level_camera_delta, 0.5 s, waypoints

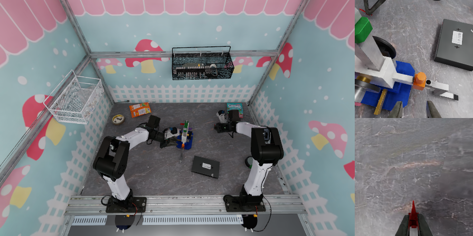R 275 844 593, -39 77 50, 91 25 32, 11. L -9 775 438, 83 56 0, 2 -3 -100, 28. Camera 876, 0 78 63, 100 0 0

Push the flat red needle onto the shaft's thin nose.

R455438525539492543489 L498501498500501501501
